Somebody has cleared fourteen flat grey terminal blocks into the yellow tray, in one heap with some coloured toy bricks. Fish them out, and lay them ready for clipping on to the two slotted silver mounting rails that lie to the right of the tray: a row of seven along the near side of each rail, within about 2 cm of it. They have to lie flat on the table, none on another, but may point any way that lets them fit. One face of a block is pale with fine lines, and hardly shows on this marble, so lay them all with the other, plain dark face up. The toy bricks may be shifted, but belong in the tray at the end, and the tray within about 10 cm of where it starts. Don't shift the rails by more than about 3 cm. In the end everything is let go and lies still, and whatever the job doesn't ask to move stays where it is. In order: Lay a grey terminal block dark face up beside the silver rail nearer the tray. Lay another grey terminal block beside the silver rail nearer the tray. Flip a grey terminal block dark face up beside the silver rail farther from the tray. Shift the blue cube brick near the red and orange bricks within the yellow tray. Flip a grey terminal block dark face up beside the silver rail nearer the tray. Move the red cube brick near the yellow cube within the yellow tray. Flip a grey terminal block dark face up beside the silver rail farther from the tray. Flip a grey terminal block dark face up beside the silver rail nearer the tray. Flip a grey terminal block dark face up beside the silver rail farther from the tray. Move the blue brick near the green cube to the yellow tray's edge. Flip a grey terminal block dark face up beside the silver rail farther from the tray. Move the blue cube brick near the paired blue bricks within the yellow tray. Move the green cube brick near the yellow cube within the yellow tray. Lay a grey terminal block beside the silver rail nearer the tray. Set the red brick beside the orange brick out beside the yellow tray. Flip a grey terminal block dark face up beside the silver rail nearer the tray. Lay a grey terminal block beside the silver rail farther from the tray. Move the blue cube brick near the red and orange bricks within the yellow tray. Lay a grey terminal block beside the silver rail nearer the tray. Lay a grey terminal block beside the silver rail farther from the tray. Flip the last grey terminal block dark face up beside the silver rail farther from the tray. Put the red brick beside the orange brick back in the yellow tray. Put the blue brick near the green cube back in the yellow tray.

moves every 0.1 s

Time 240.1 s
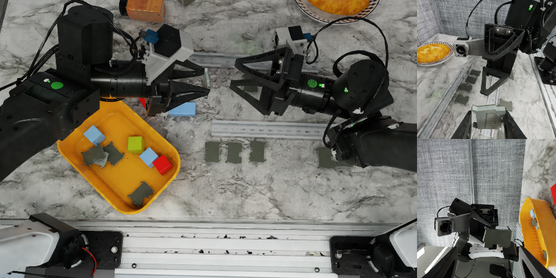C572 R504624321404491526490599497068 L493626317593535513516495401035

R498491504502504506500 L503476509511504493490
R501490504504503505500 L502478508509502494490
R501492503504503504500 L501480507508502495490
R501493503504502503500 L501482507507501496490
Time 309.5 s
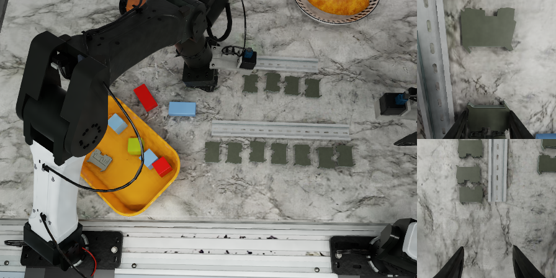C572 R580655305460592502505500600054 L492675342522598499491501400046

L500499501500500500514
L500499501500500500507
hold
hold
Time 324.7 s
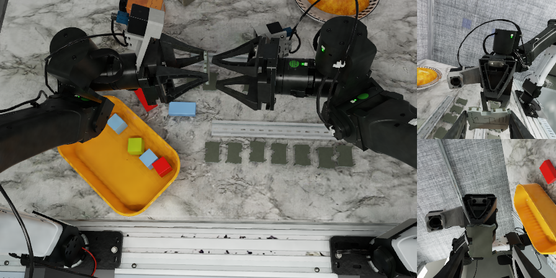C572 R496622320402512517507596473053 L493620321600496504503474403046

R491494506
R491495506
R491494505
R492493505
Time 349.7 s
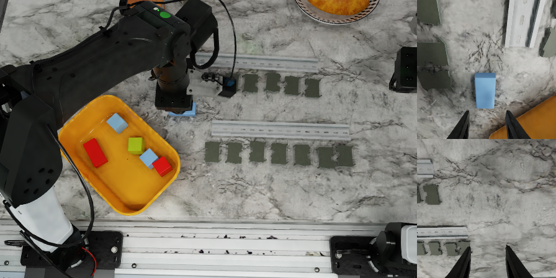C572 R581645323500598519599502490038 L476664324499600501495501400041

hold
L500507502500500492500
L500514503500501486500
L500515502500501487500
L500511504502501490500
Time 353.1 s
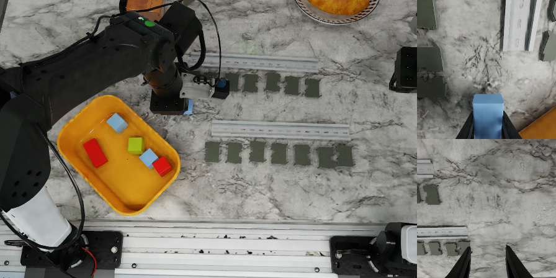C572 R581645323500598519599502490038 L476666324511599500495500400028

L492449485
L490451480
L487457472
L484465465
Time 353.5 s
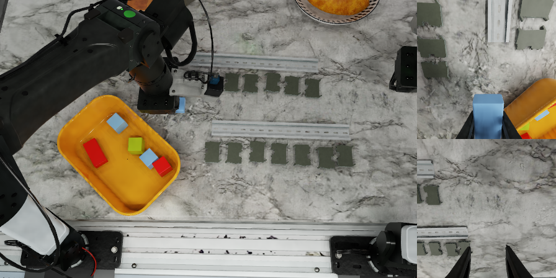C572 R581645323500598519599502490038 L472655319512599500495501400028

L482474460
L479485456
L481493455
L482497456
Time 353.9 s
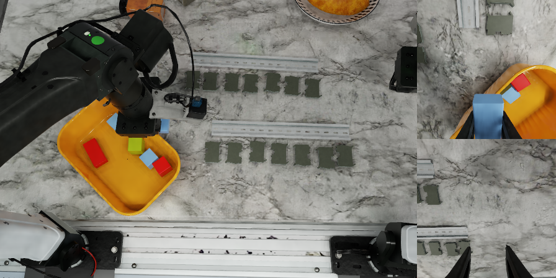C572 R581645323500598519599502490038 L465652306511599500494500400028

L483503460
L484509464
L486514467
L489520473503498499490
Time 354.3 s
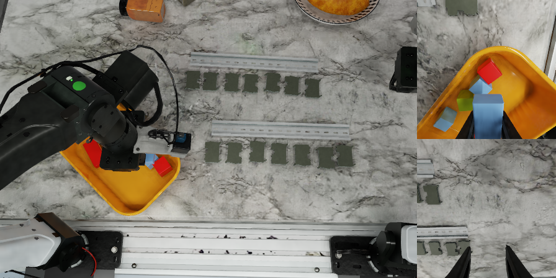C572 R581645323500598519599502490038 L458657292510599497494498400028

L493524479504498498490
L494527483504498498490
L498527489505499498490
L502525494506499497490
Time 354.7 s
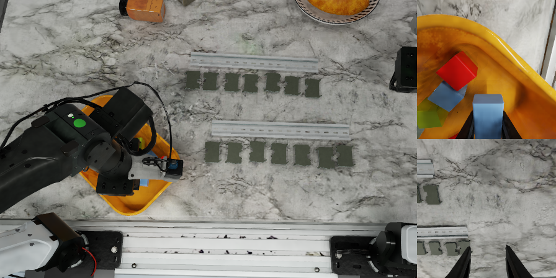C572 R581645323500598519599502490038 L454668284509600496495496400028

L505521499506499497490
L505517502506499497490
L506511505506499497490
L506508505505499497490
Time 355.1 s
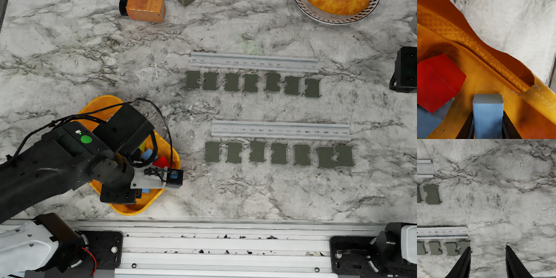C572 R581645323500598519599502490038 L454674282510599497495498400028

L505503504505499498490
L504502503504499499490
L504502503503499499514
L503502503503499500511
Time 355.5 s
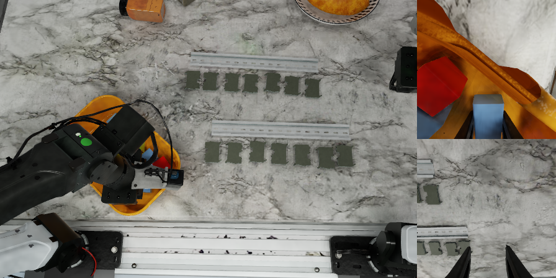C572 R581645323500598519599502490038 L455675283511599499495499400035

L502501503503499500508
L502499503
L501499502
L501499502
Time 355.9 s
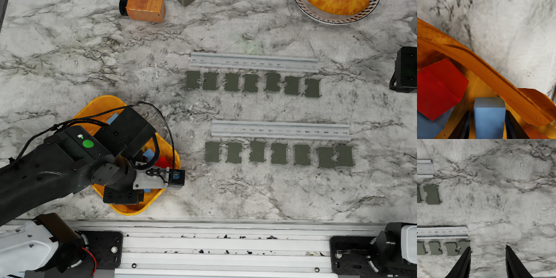C572 R581645323500598519599502490038 L455675283511599500496501400039

L500495501
L499491501
L498484500
L498479500
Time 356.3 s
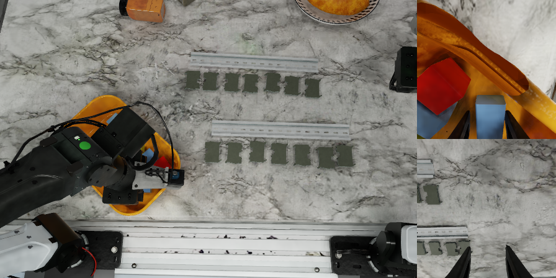C572 R581645323500598519599502490038 L455674283512599502496502400039

L494473505
L490471509
L480472516
L473475522498502501500
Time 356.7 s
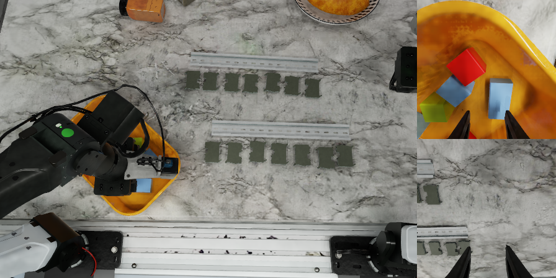C572 R581645323500598519599502490038 L452666288512599504499504400039

L472478522497504501500
L474480522497506501500
L475481522496507500500
L473481524497507499500
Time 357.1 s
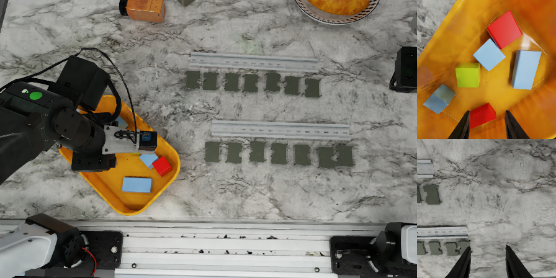C572 R581645323500598519599502490038 L443660298510599504501504400039

L481485517497507499500
L482485516497507498500
L480484518497507498500
L474481525497505498500
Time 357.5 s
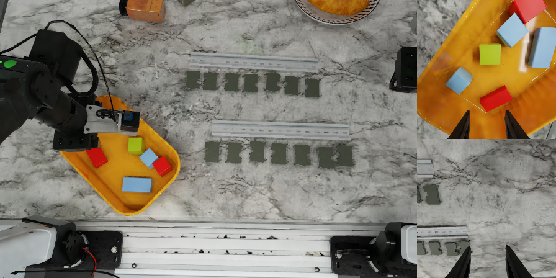C572 R581645323500598519599502490038 L436656306510599503499503400039

L481484519498505498500
L482485517498505498500
L480484517497505498500
L476482522497504498500
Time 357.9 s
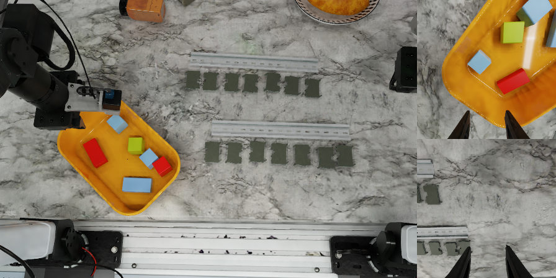C572 R581645323500598519599502490038 L428652314510599504498504400039

L481485518497504498500
L485488513497504498500
L487490508496504497500
L487490509496503497500
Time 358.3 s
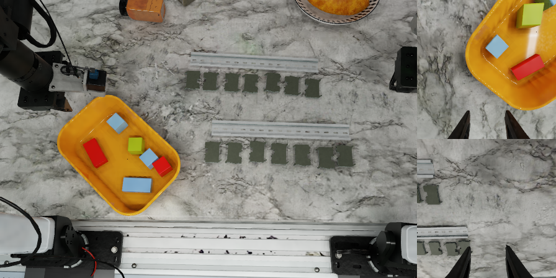C572 R581645323500598519599502490038 L423649321510599504497504400039

L489490508497502497500
L492492505497502497500
L494493502497502497500
L495494502497502497500
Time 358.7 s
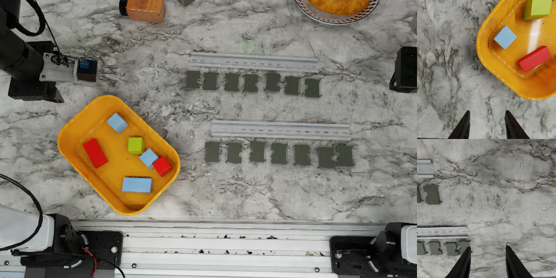C572 R581645323500598519599502490038 L420647325510599504496504400039

L495494502497502497500
L495494502497502497500
L495494502497501497500
L497495500497501497500
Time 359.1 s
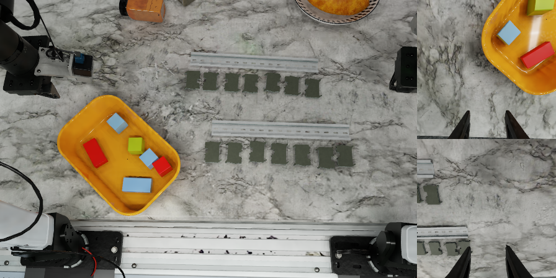C572 R581645323500598519599502490038 L418646327510599504496504400039

L499496499497501497500
L500497497497501497500
L500497497497501497500
L500497497497501497500
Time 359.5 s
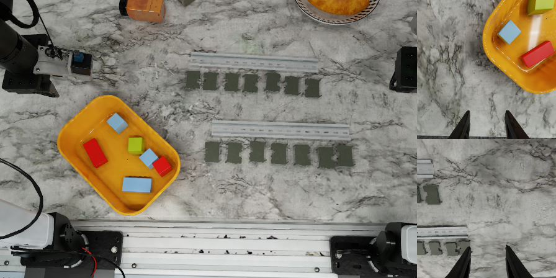C572 R581645323500598519599502490038 L418646327510599503496503400039

L500497497497501497500
L500498497498501498500
L501499497
L501500498
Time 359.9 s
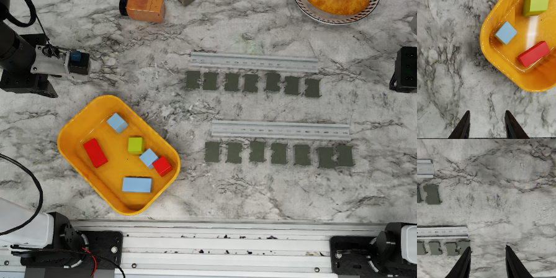C572 R581645323500598519599502490038 L418645326512599501495501400039

hold
hold
hold
hold
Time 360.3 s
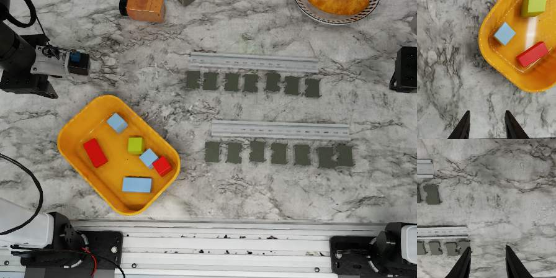C572 R581645323500598519599502490038 L418645326512599500494501400039

hold
hold
hold
hold
